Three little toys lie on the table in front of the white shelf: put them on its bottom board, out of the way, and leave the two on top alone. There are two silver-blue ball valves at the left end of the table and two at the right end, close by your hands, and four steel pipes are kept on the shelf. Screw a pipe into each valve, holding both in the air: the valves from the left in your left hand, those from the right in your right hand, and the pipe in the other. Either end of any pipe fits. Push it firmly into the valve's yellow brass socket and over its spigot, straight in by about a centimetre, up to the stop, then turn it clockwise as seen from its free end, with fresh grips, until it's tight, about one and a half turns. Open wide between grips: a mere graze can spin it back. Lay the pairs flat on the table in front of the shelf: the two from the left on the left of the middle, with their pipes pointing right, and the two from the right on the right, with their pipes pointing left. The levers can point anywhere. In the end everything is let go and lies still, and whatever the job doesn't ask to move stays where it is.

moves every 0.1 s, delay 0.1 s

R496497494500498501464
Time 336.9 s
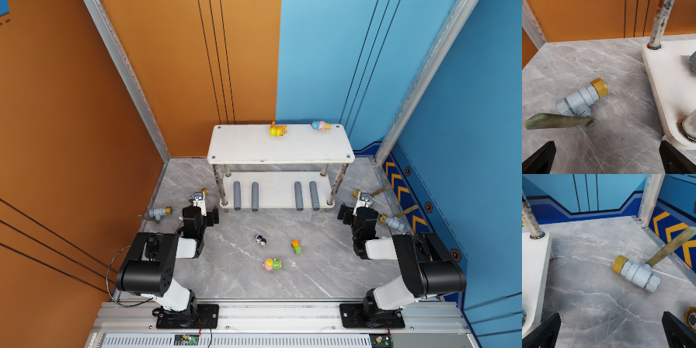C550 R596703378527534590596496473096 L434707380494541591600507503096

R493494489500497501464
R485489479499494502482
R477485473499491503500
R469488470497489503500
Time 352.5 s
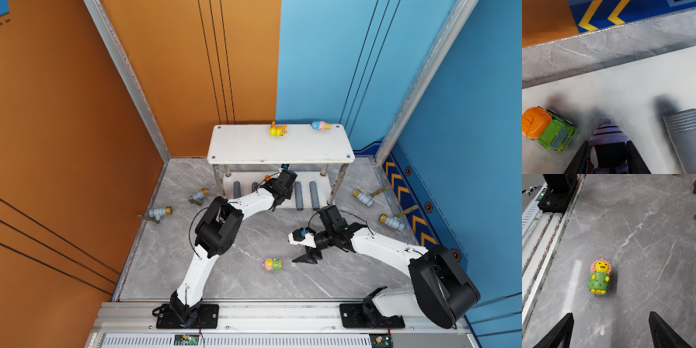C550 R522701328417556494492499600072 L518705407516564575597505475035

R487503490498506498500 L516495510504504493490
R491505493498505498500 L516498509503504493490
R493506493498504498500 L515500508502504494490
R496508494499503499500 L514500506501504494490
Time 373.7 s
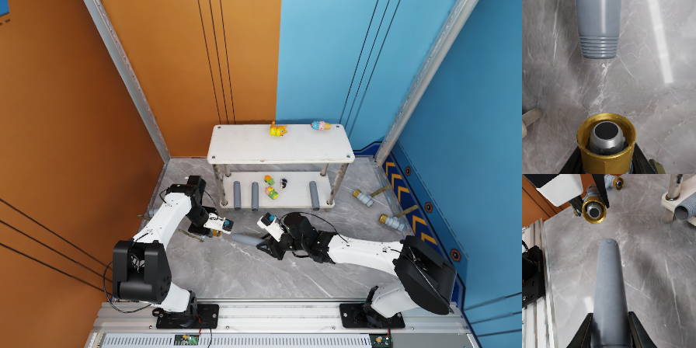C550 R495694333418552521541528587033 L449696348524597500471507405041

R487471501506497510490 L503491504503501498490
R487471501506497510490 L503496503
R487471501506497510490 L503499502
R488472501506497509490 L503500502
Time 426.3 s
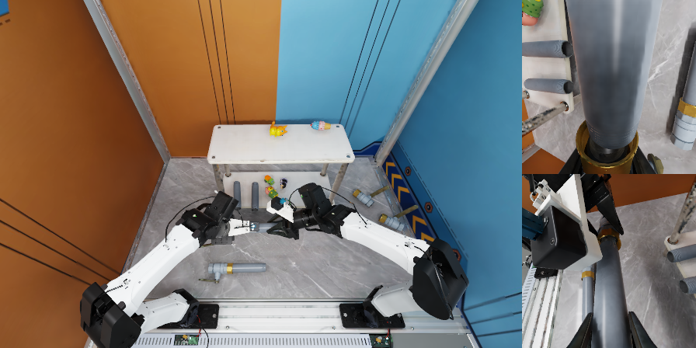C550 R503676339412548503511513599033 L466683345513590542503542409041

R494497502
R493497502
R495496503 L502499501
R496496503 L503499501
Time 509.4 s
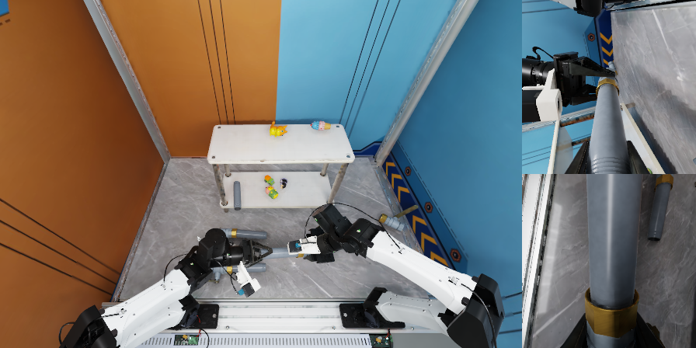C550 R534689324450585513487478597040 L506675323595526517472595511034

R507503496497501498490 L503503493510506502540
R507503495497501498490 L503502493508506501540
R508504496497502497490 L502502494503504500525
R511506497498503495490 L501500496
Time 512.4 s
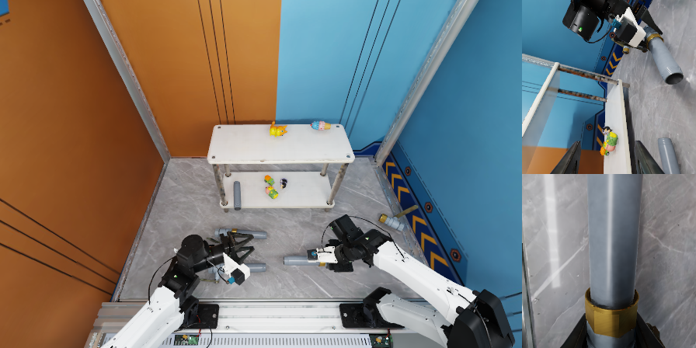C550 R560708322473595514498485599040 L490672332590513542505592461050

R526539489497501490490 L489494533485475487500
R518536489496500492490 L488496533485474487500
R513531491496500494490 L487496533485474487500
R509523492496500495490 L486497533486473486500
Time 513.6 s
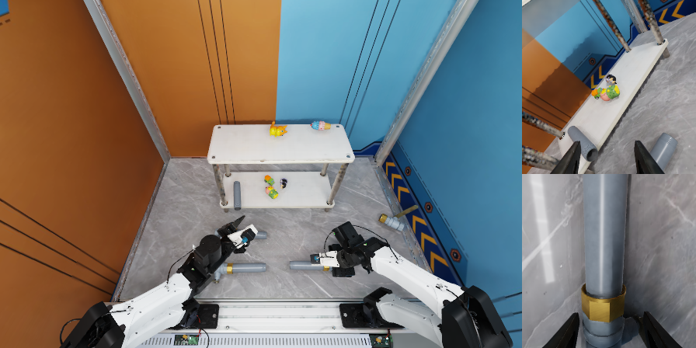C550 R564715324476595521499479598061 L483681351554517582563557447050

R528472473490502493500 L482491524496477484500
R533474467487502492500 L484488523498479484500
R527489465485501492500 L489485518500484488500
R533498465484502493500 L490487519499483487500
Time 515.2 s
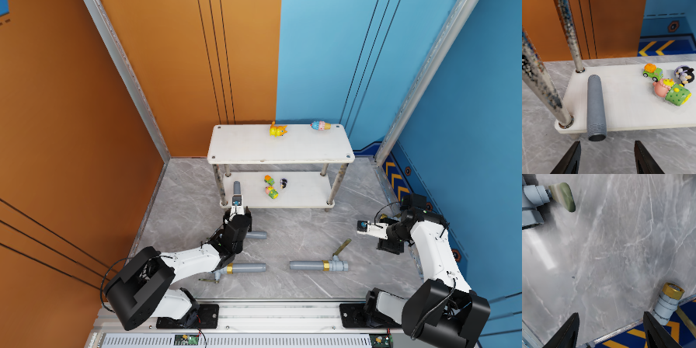C550 R608695339492596526531477592061 L474692369501533594600501498050

R524510513491508502500 L488506511498490499500
R524511513490508503500 L489504511499492500500
R525513513490509503500 L491502511500493501500
R524515513489510503500 L492502512500494501500
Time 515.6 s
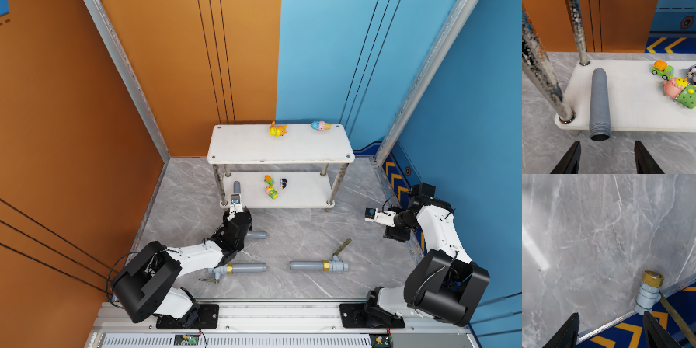C550 R618694350494596528537476590061 L473695371498536593600499503050

R524516512489511503500 L492502512501495502500
R523516510489511503500 L493498511502496501500
R523517508489512503500 L495495509502496501500
R518518504488511503500 L497493508502497501500
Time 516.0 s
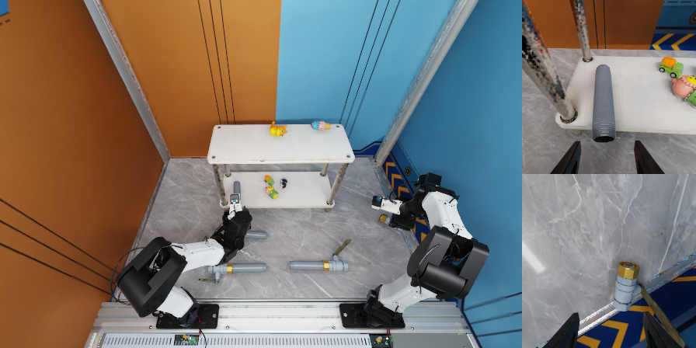C550 R627694360497595530545475586061 L472697372496537593600499505050

R515519501488510503500 L497494507502497501500
R511520497488508503500 L497494507502497501500
R509521493488508503500 L496495506502497501500
R505522491488507503500 L496495506502497501500
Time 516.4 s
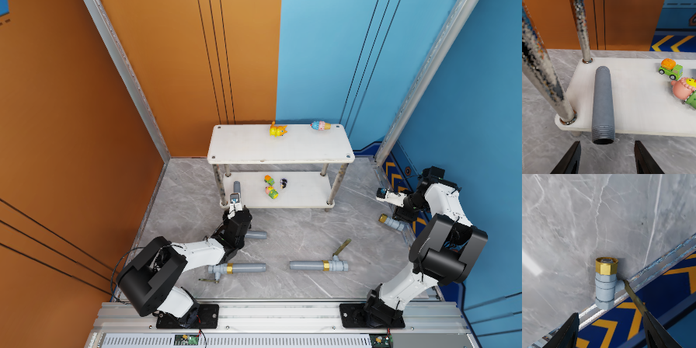C550 R633695366499595530550475583061 L472696373496537593600499505050

R503524489487506504500 L496496504501498502500
R501525488488505504500 L497498502
R500525487488505504500 L498499501
R499526484488504504500 L498501500
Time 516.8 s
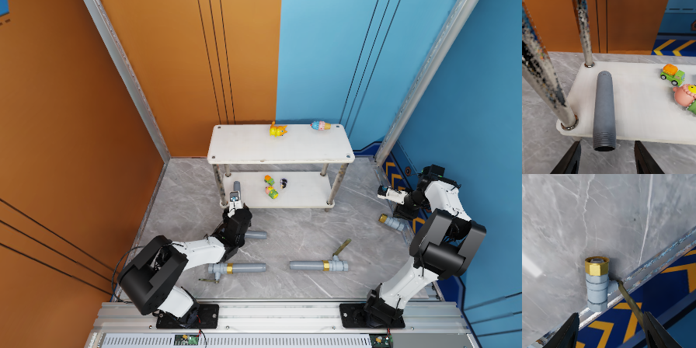C550 R635697369499596530552475582061 L471695374494535593600499507050

R498526484488504504500
R497527484488504503500
R496528483488503503500
R495526482488503504500
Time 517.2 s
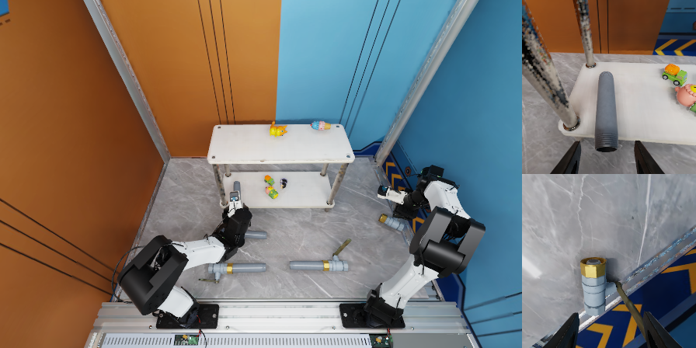C550 R636698370500595530553474581061 L471695374494535593600500507050

R493526480487503504500
R492526478486503505500
R492525478486503505500
R492525477486503505500
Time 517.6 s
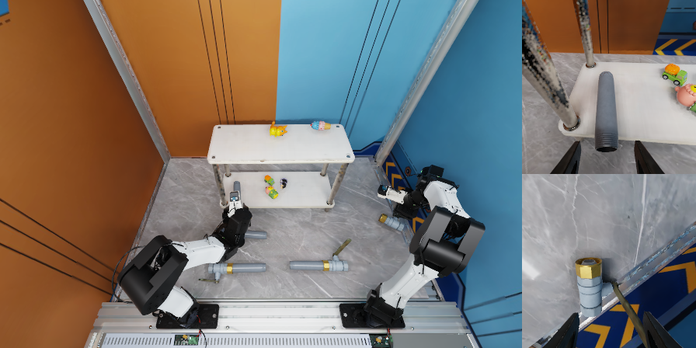C550 R637699371501595531553474581061 L471695374493535593600500507050

R491524478487502505500
R492520479488502504500
R493514482491501503500
R495508488494501502500
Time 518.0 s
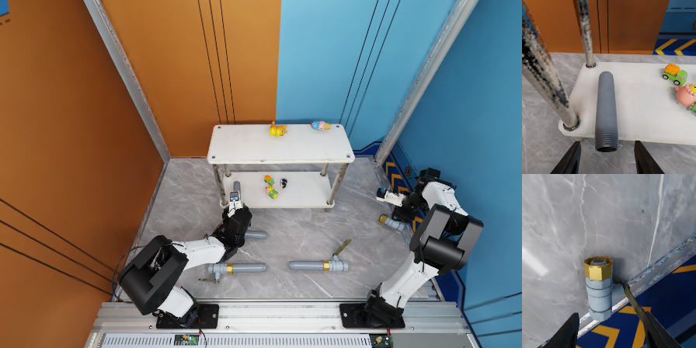C550 R636704367499597523555482581061 L471695374493535593600500507050

R497503493497500501500
R498501497
hold
hold
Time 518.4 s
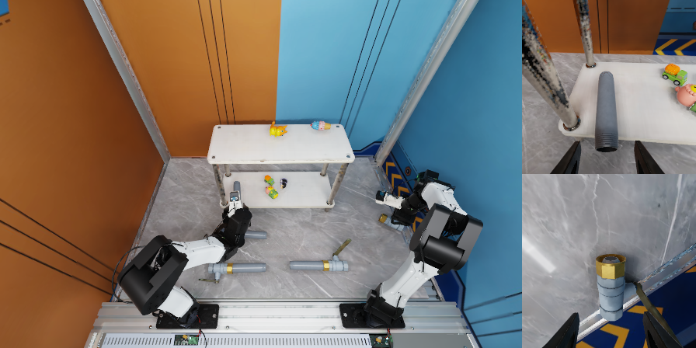C550 R635705365498598520556485581061 L471695374493535593600500507050

hold
hold
R500505502 L500504504
R501511503 L499508508500499500500
R501522506 L498514516
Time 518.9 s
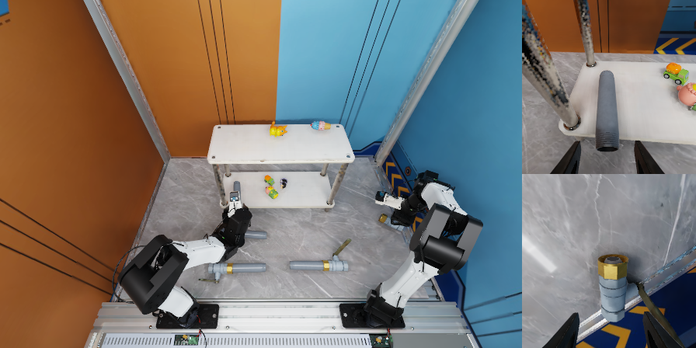C550 R635706364498598519556486582061 L470698374492537593600502508050

R503530510 L500515523502499498500
R503533512 L502512526504500497500
R503531515503499499500 L505508526505501496500
R503523515504499498500 L507502521505502496500
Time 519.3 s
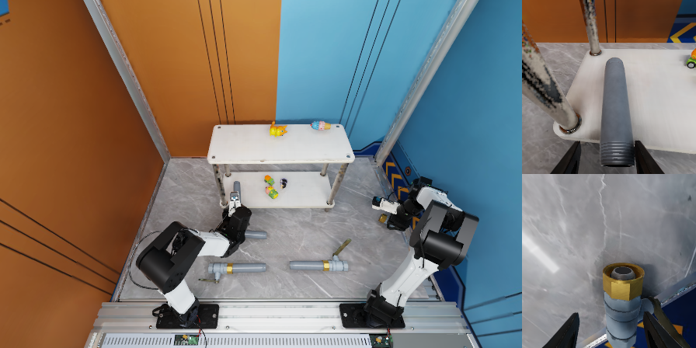C550 R635716365497599517556488582061 L468707380488539591599504511050

R502518514504499498500 L507498518505502496500
R501510511503499499500 L507494512505502496500
R501504510503500499500 L506493508504502497500
R501501507 L505493504504502497500
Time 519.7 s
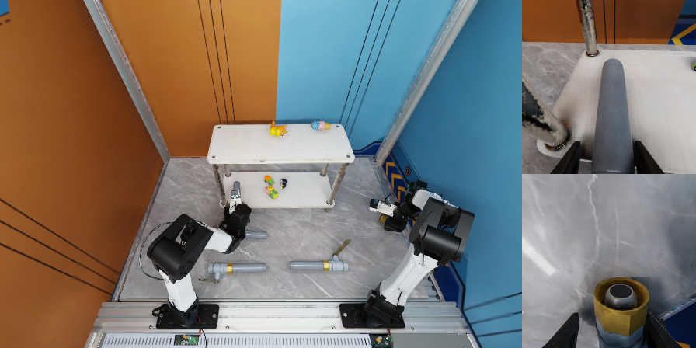C550 R635721366497598518556487582061 L468708384489538592599502511050

R501500506 L505494503503502498500
R500500506 L504495503503502498500
R500500505 L504496502502502499500
R500501505 L503497502
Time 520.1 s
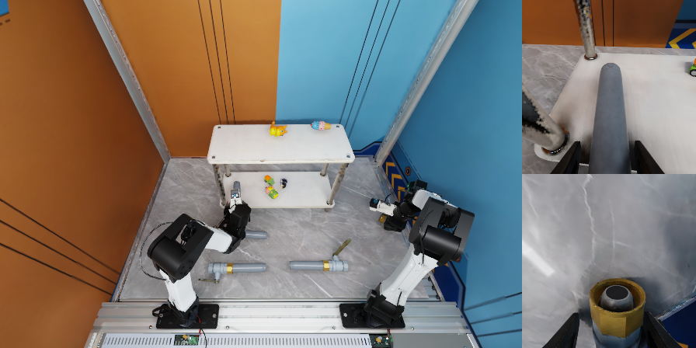C550 R636721367497598519556486582061 L469707385490536593600501510050

R499500504 L502498501
R499500503501499500460 L501499500500500499460
R499499502501500500460 L500500500500500500460
R500499501500500500460 L500500500500500500468
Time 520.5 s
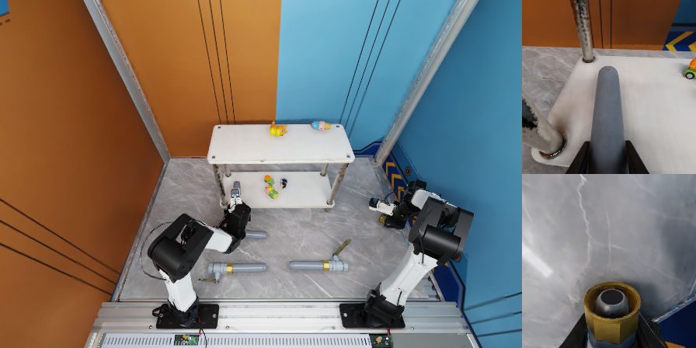C550 R636721368498598520556485582040 L470706385491535593600500509034

R499499500500500500460 L500500500500500500467
R499499500500500500460 L500500500500500500467
R499499500500500500460
R500487500 L501492500502500499490
R501475500501500499490 L501484501504499497490
R491454500507497499490 L501469502508498495490
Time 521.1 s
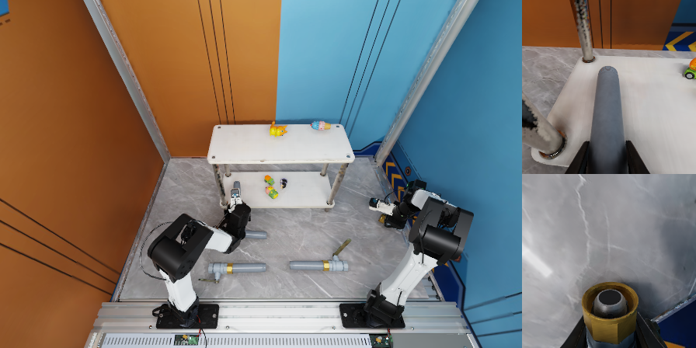C550 R635721367497598519556486582041 L470706385491535593600500509034

R483435502514494499490 L502453502512498493490
R473430506521492499490 L504443493514497491490
R465435508526490499490 L505434485517496490490
R460451507526488500490 L504445472514496490490
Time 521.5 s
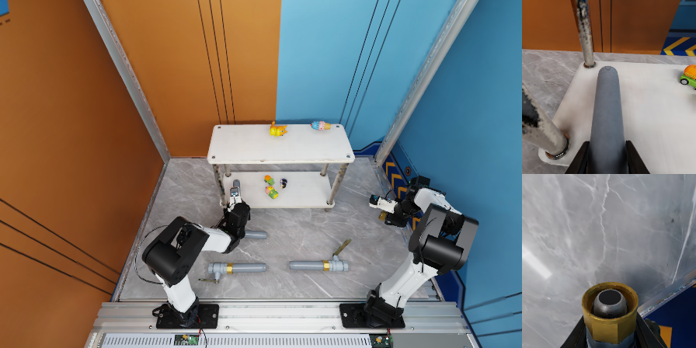C550 R628707365496596528553478582041 L471699383493531595600497508034

R459461508526487501490 L501461462509496491490
R462461513527487500490 L500475461501498488490
R464456518530488499490 L501481464496501485490
R464453522532488498490 L503481474493504481490
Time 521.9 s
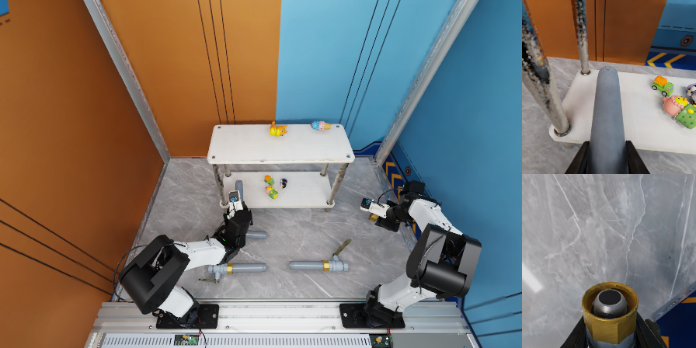C550 R613703362488591540545469584041 L474691372498531595599489506034

R463452522533489498490 L506484480491508478490
R463452522533490498490 L511489484489511478490
R462452523533490499490 L514490487488513477490
R462451524533491499490 L516486489488513476490
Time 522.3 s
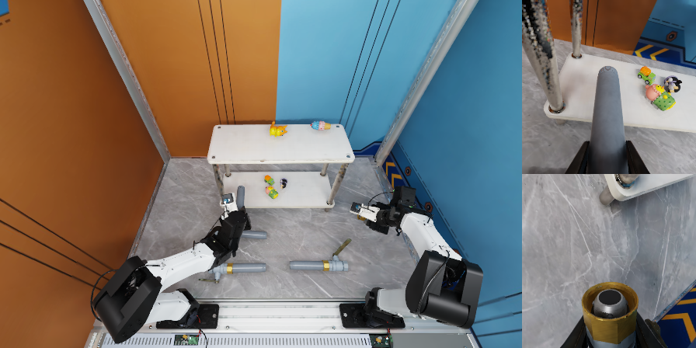C550 R598698362482581555534452581041 L476693364515546588596471499034

R462449525534491499490 L519479491489514475490
R462448524535492500490 L521473491490515474490
R462447524536492500490 L522471491491515473490
R461448523536493500490 L523470490492515473490
